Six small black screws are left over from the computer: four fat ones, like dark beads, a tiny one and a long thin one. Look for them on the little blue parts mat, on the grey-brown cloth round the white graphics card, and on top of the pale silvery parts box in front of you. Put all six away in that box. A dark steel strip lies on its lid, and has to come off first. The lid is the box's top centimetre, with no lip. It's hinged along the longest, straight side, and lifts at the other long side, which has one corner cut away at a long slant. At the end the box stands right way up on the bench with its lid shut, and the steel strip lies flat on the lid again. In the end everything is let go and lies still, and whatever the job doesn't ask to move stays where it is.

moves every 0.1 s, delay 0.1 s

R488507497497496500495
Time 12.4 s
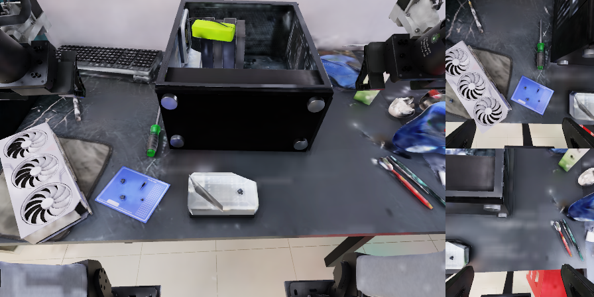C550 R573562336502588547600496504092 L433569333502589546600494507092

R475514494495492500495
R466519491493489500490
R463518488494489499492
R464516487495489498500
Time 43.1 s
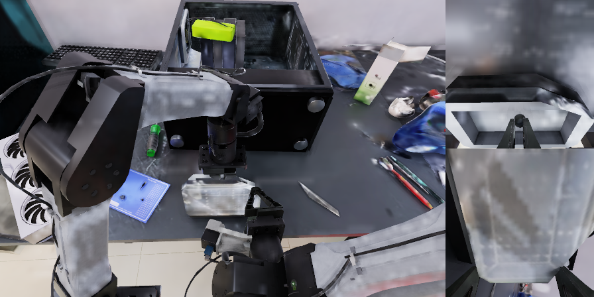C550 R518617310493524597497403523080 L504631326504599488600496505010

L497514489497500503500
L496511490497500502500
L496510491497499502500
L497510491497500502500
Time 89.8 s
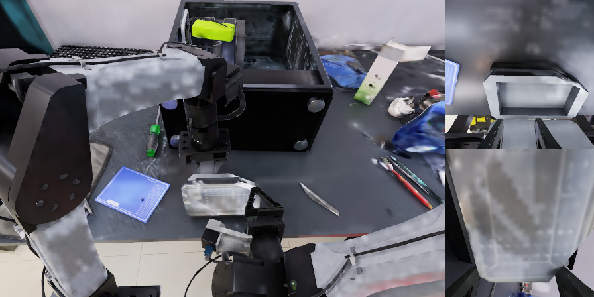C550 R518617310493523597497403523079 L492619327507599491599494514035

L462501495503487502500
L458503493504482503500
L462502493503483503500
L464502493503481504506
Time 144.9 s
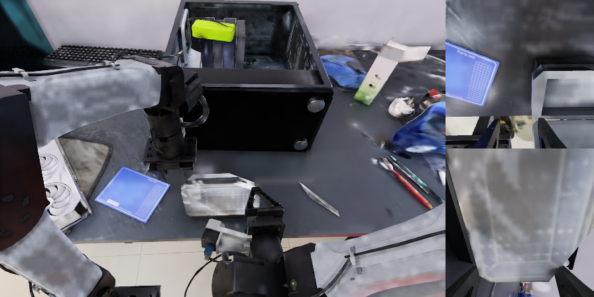C550 R518617310493523597497403523079 L475621323505600492600495506041

R502497503496501502490 L461490499507503502506
R502495504494501503490 L452489497507502502500
R501494504496502503490 L464489500507502502500
R495489505496502504490 L465490500507503502505
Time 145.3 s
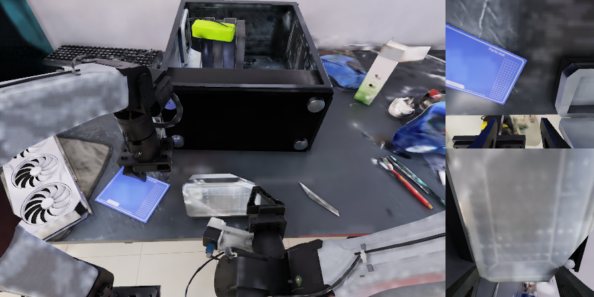C550 R519618310492530595498405530079 L464619322505600497600495507046

R490485505495502505490 L461490498506503502505
R486481506493501508490 L452489496507502502500
R487483505496501509490 L465489498506503502500
R490484506494501509490 L466489497506504502506
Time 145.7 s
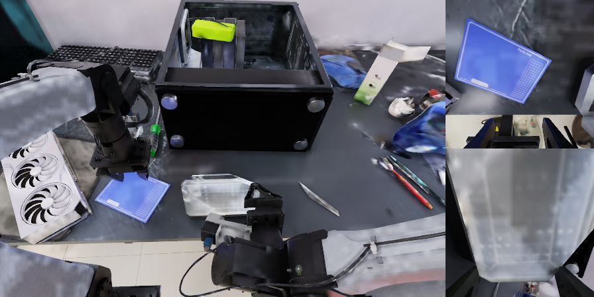C550 R517617311492539592496408539079 L453617321505600501600495508051

R493483508493502508490 L462489497506504502506
R494482509492502509490 L456487495507503502500
R494482510490502509490 L459487495508504502500
R494482512488503508490 L462488495507505502500
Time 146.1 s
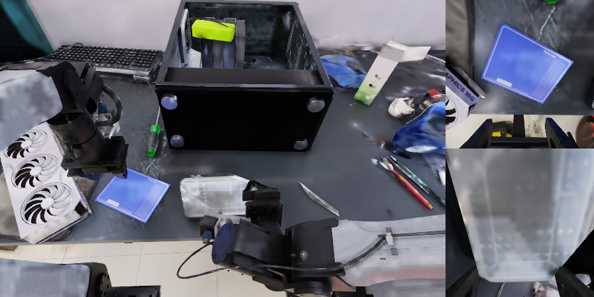C550 R518617313491552585495414551079 L441615321504600507599495509056

R493481513487503508490 L475491497505505501500
R493481514487503508490 L487493499504505501500
R493486514486503507490 L496494500503504500500
R493490515485503505490 L498494500503502500500
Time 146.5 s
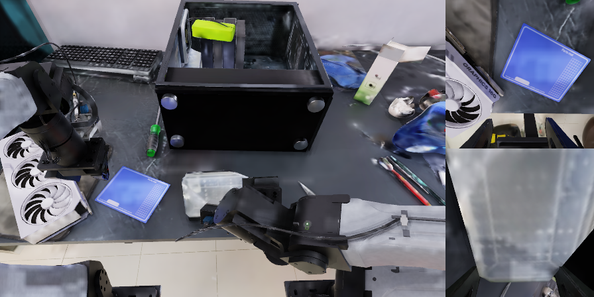C550 R518618315493569572494428569079 L435614320503600508600496506056

R492490515485503505490 L498494500503501500500
R493490515486503505490 L497494500503501500500
R494490515486503506490 L498495501503501500500
R494490515486503505490 L499497501
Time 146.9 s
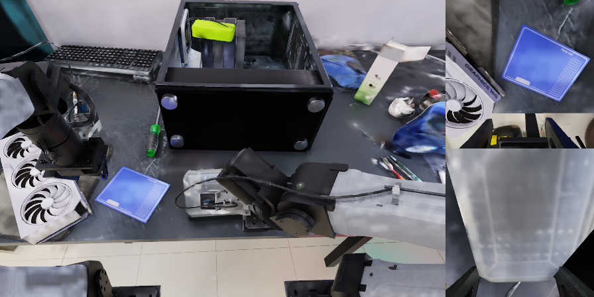C550 R518620318493584554494446584079 L434613320503599510600496505056

R494490516486503505490 L500498501
R493490517487504505490
R493490517487504505490
R493491518488504504490
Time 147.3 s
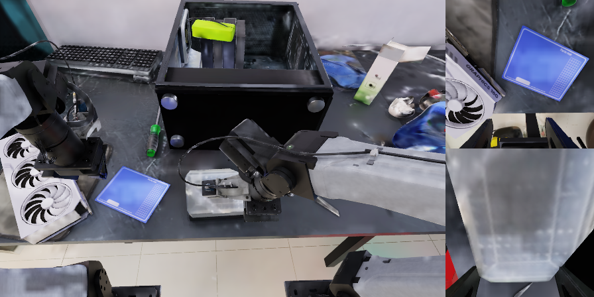C550 R518622320494594532493467594079 L434613320503599510600496505056

R493491518488504504490
R493492518488505504490
R493492518489505504490
R493492519491505504490
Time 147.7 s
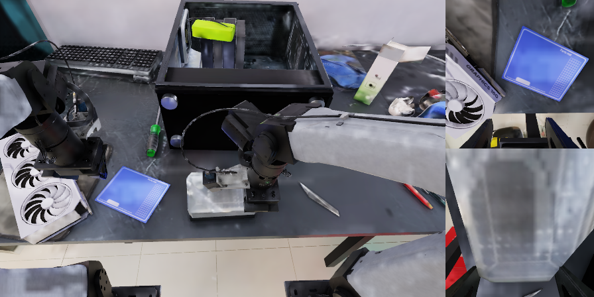C550 R519624321495599510493489599079 L434613320503599511600496505056

R493490519495505504490
R493489519498505504490
R493488518503505504514
R494488518505505503514
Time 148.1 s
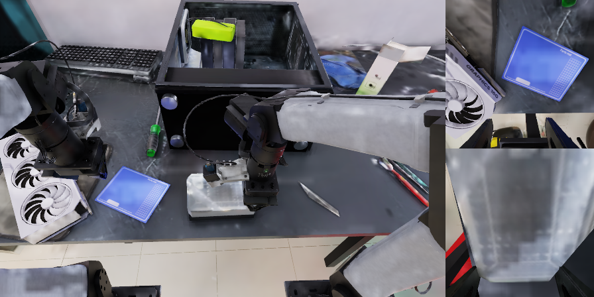C550 R518625322493600498493501600082 L434613320503599511600496505056

R496488517506505502509
R498488518507506500500
R499489518507507499500
R500489519508507499500
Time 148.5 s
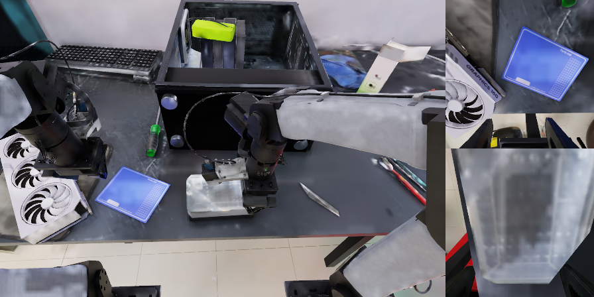C550 R516624323490599498492501600091 L434613320503599511600496505056

R502479515508506499500
R504470509507505500500
R508467507506507501500
R513469506505510501500
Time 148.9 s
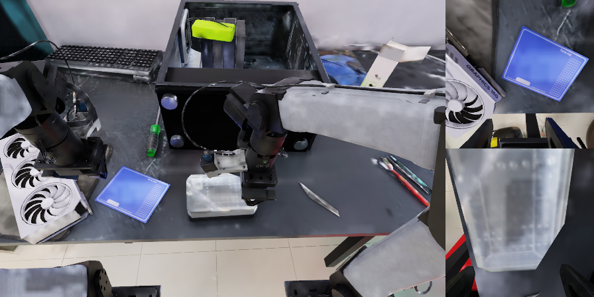C550 R517618325491600502496497600091 L434613320503599511600496505056

R525482504503516499488
R533493502502520498488
R539500499501523496485
R543506492498524495490
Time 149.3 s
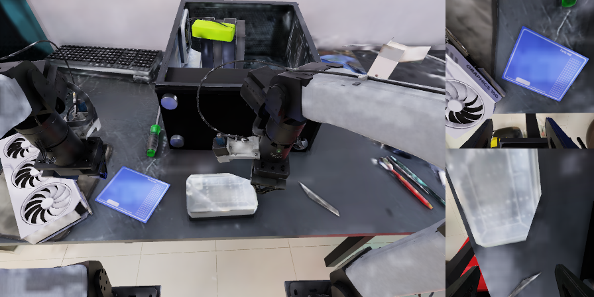C550 R526613327491599506514495599075 L434613320503599511600496505056

R543510489496524494487
R543510489496524494491
R542510489496524495487
R542510488496524495491
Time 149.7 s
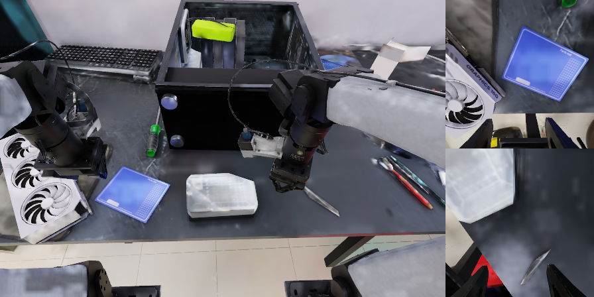C550 R539616325496600503538499592058 L434613320503599511600496505056

R542510489496524495486
R542510490496523495490
R538516494497519496489
R531521495497514496493
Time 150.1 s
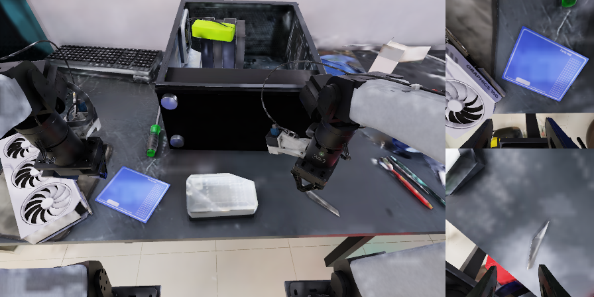C550 R553618324499600499560501580042 L434613320503599511600496505056

R524523496498509497500
R518522496497506497500
R514521495497503497500
R510520495497501497500
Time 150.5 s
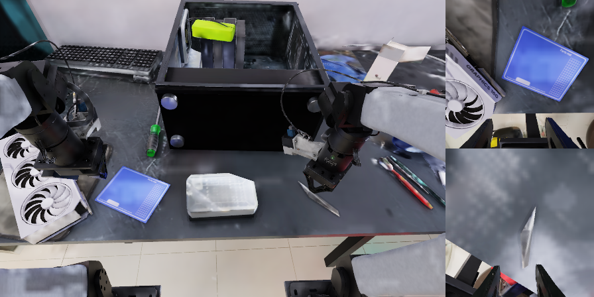C550 R558623326500600500567500574039 L434613320503599511600496505056

R509519494497500498500
R508517493497499498500
R507516493497499498500
R506515493497499498500
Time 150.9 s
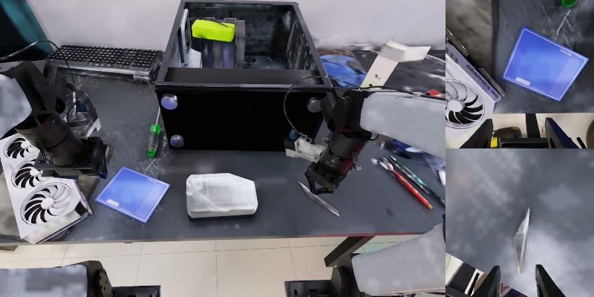C550 R560626327500600500568500574039 L434613320503599511600496505056

R506516493497499498500
R506515493497499498500
R505512492497499498500
R504509492497499498500
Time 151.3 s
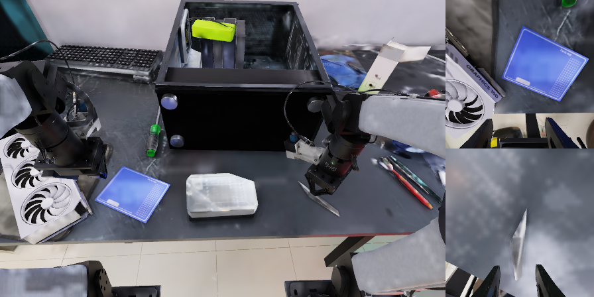C550 R561629327500600499568500574039 L434613320503599511600496505056

R503508492497499498500
R503508492497499498500
R503508492498500498500
R503507492
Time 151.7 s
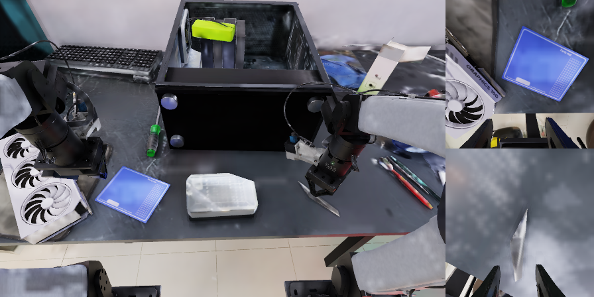C550 R561630327501600498567501574039 L434613320503599511600496505056

R503505493
R502502497
hold
hold
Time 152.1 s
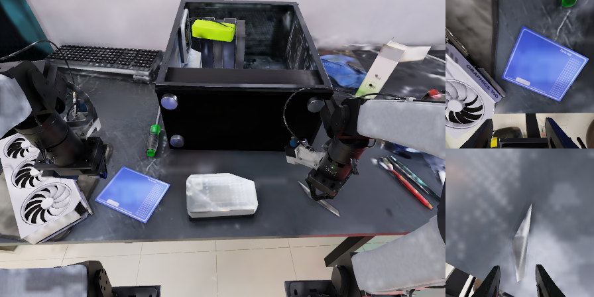C550 R562631325502600497567501574039 L434613320503599511600496505056

hold
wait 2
R500503500
R501506501
R501505500
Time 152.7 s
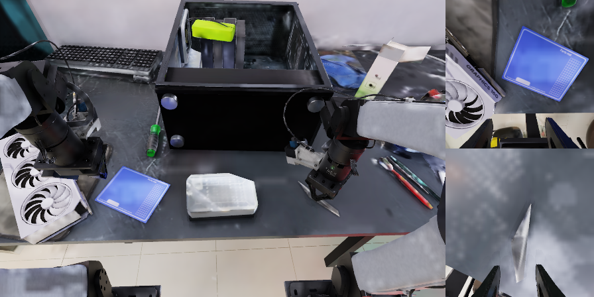C550 R562632326502600498567500574038 L434613320503599511600496505056

R501506500
R501509499
R501509498
R501509498
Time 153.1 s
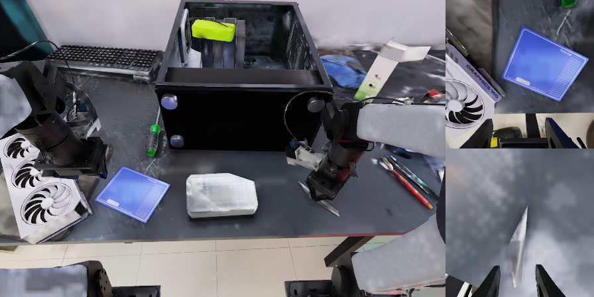C550 R563633326502600498567500574038 L434613320503599511600496505056

R500509499
R500508499
R500507497
R500507498
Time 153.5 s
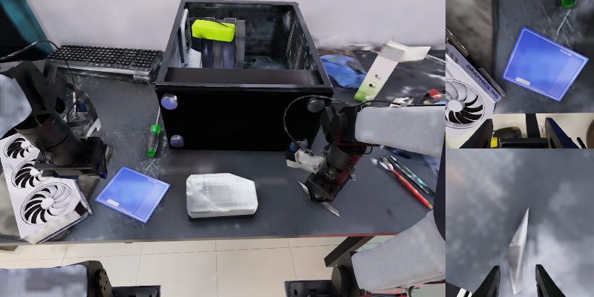C550 R563635326502600498567500574038 L434613320503599511600496505056

R500508498
R499508498
R499508498
R499508499
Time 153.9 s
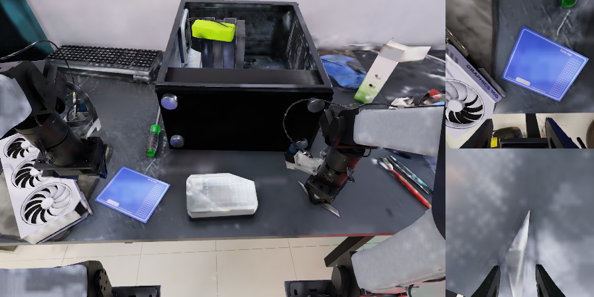C550 R563637326502600499567500574038 L434613320503599511600496505056

R499508498
R500500500500500500500
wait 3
R500500500500500500461
R500500500500500500461
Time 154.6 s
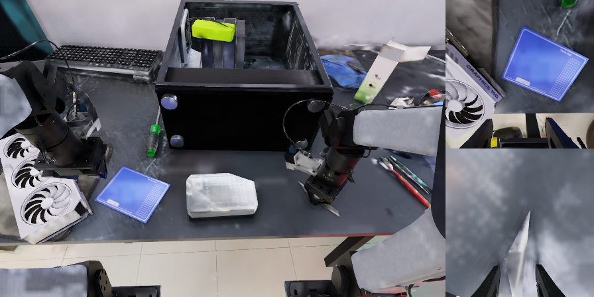C550 R563637326502600499567500574017 L434613320503599511600496505056

R500500501500500500483
R500500500500500500483
R500500500500500500483
R500495500
R500490500
R500477502
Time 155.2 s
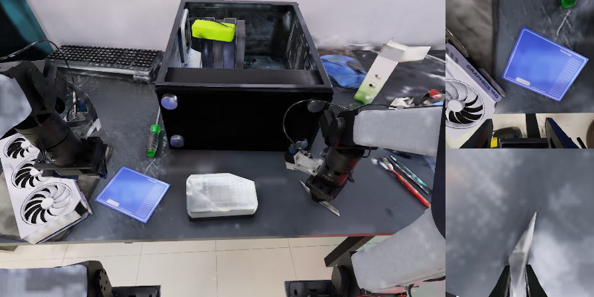C550 R563637325502600498567500574017 L434613320503599511600496505056

R500465504
R500454513505500500490
R500449517507500500490
R500463515507500500490
